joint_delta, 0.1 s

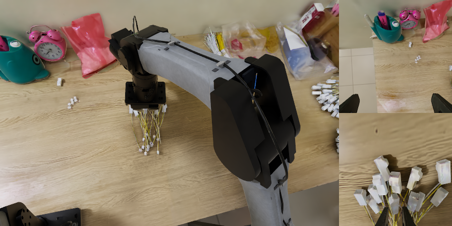R joints 28 132 106 -66 0 36, 325 39 29, -3 -1 -100, 11 -99 1, 19. L joints 12 78 97 -83 6 11, 261 359 310, 45 10 -89, 22 -97 0, 92. Camera 56 10 565, 44 -7 -90, 5 -99 10

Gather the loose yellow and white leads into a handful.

R507467504467499511540
